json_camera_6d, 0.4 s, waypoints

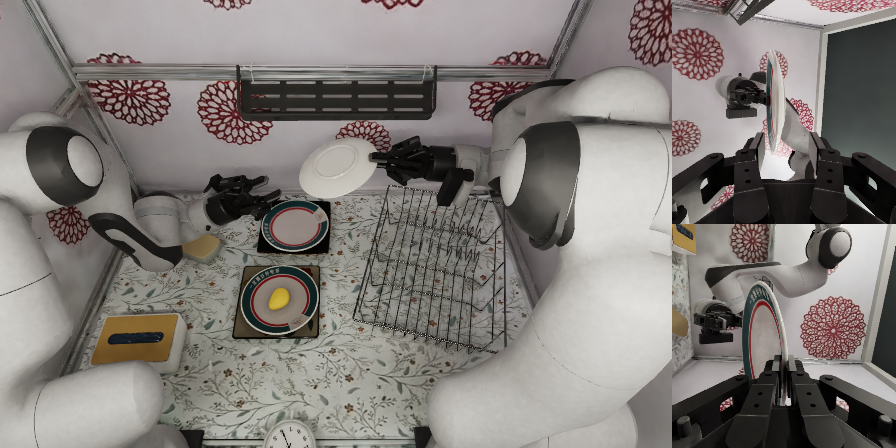R 86 -133 805, -100 -5 -8, 9 -58 -81, 5. L -153 -79 873, 86 -31 -39, -50 -57 -65, 40. Camera 903, 0 -64 -77
{"right": {"position": [0.086, -0.133, 0.805], "rotation": [0.007, 0.814, -0.581, 0.094, -0.578, -0.810], "gripper": 0.005}, "left": {"position": [-0.153, -0.079, 0.873], "rotation": [0.021, -0.761, 0.649, -0.502, -0.569, -0.651], "gripper": 0.040}}

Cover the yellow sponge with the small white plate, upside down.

{"right": {"position": [0.074, -0.131, 0.805], "rotation": [-0.007, 0.811, -0.586, 0.193, -0.574, -0.796], "gripper": 0.000}, "left": {"position": [-0.154, -0.088, 0.872], "rotation": [0.002, -0.764, 0.646, -0.582, -0.526, -0.620], "gripper": 0.040}}
